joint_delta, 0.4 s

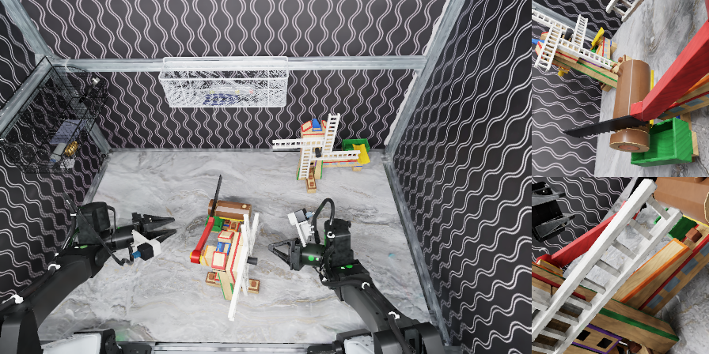R joints 10 66 24 13 -59 21, 245 -117 161, 28 92 -25, 59 -38 -72, 3. L joints 9 71 34 2 65 93, 294 165 190, 39 -89 -25, -55 -1 -83, 33. Camera -101 -108 914, 62 1 -79, 1 -100 -1

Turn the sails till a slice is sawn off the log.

R514552541402494604498 L557536645187477478501
